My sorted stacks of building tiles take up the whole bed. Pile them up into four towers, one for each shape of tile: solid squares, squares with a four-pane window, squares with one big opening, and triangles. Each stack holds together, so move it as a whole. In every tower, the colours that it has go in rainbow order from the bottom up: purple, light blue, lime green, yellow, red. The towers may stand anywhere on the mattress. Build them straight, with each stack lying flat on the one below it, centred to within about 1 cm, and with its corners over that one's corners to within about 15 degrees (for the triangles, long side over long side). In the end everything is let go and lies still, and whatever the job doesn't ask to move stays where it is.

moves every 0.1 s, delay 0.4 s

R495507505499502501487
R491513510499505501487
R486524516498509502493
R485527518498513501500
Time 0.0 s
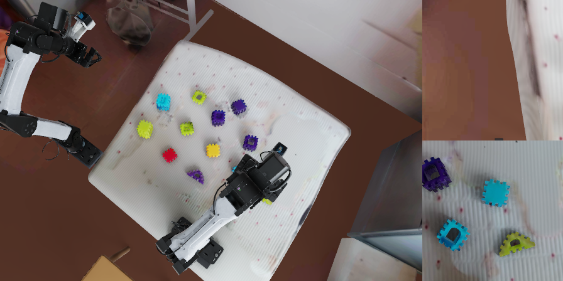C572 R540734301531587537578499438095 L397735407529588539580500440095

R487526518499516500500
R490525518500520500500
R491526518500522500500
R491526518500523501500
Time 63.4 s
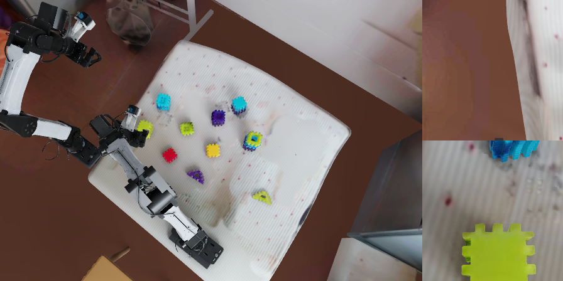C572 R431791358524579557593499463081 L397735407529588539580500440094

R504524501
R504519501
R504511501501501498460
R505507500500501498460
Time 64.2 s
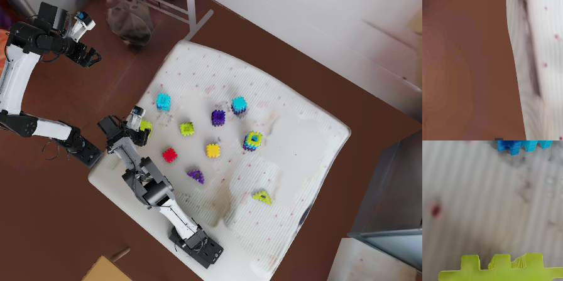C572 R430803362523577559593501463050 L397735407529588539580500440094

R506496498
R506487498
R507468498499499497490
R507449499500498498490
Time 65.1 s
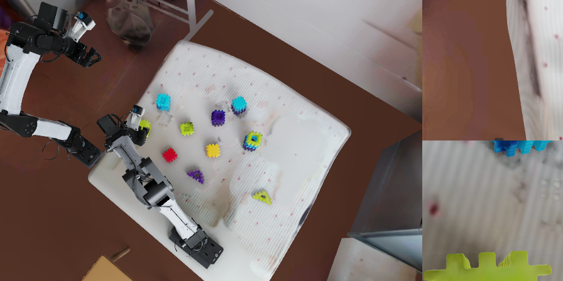C572 R431798362523579557594497465049 L397735407529588539580500440094

R527485501500489499490
R525484502501488500490
R527479504503487501490
R534475504503486501490
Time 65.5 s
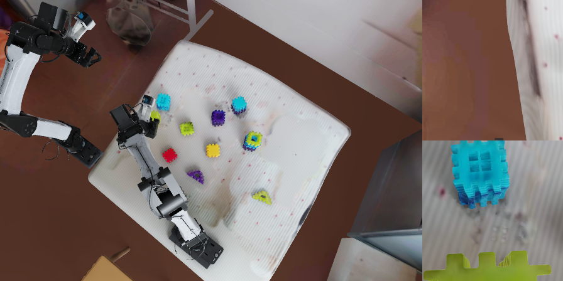C572 R448783364520578560595499470049 L397735407529588539580500440094

R529474505504489501490
R527474506505488501490
R527478505504486501490
R532479504503484501490
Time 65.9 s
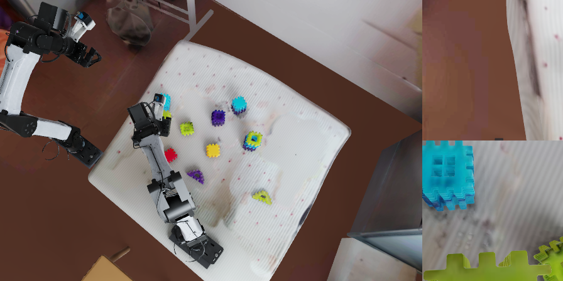C572 R458783364515580558598497479049 L397735407529588539580500440094

R527480504504488501490
R526478504505487501490
R525477503505485501490
R530476504504483501490
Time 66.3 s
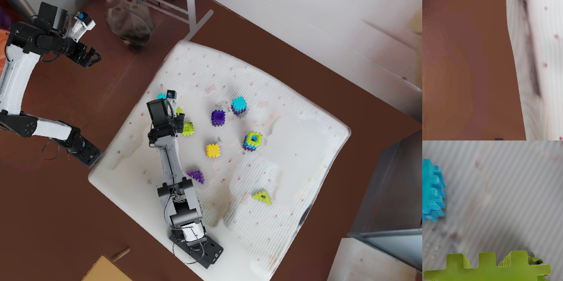C572 R468780366510580559599498487049 L397735407529588539580500440094

R526478503505487501490
R525476504505486501490
R524472505505484501490
R528468506506482501490
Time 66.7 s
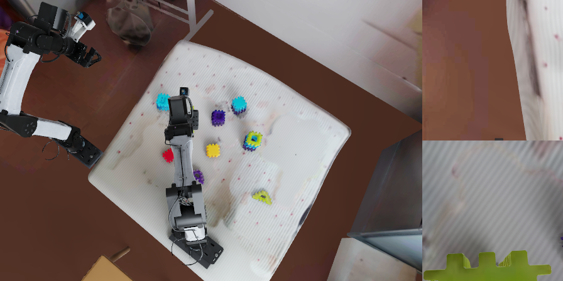C572 R481777367502580560600499497049 L397735407529588539580500440094

R524472506506486501490
R523478504504486500490
R523484503501484501490
R528485505501483501490
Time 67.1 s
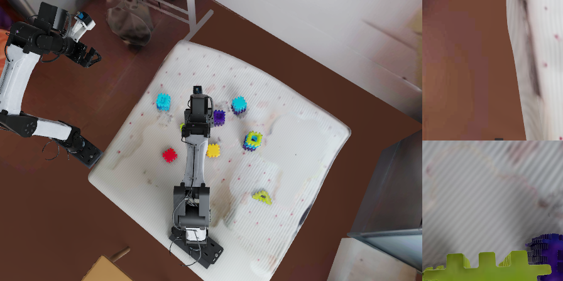C572 R493774368496579561600500506049 L397735407529588539580500440094

R524488503501487501490
R523490501500486501490
R523490501500485502490
R527488505501484502490
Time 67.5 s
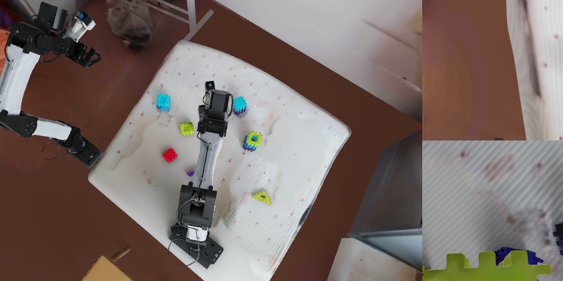C572 R505768371491578562599499516049 L397735407529588539580500440094

R522491501501487502490
R521496501500487502490
R520501504499486503490
R522501508500486503490
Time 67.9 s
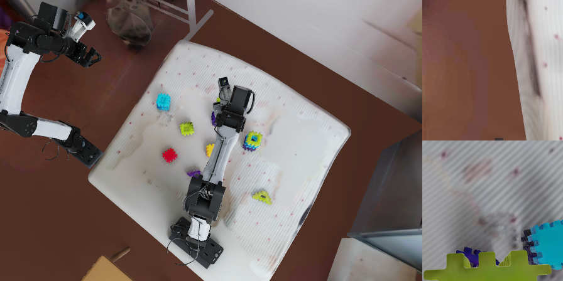C572 R517766373486578561597498524049 L397735407529588539580500440094

R518503504500489504490
R509508501500491504490
R499509503500491504490
R496509507501492504490
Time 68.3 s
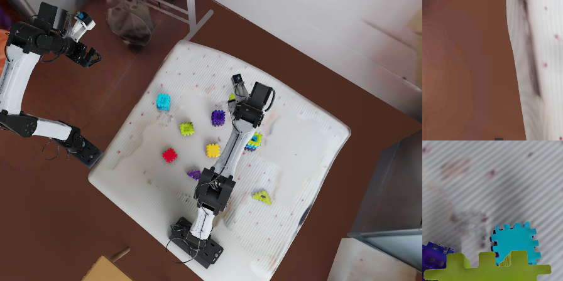C572 R526766375482578560595498532049 L397735407529588539580500440094

R496509508501493503490
R495507506501494503490
R495503505502494503490
R494501505502495503490
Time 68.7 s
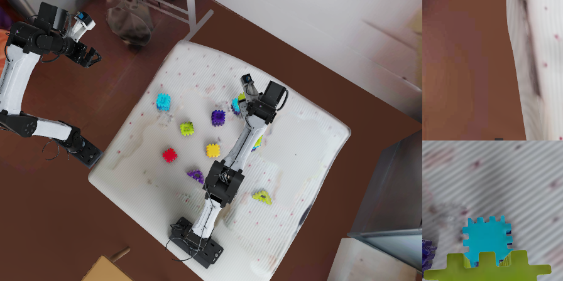C572 R533771377478579558593499537049 L397735407529588539580500440094

R493501505502496503490
R493502505502497504490
R493502506502497504490
R494501505503497503490
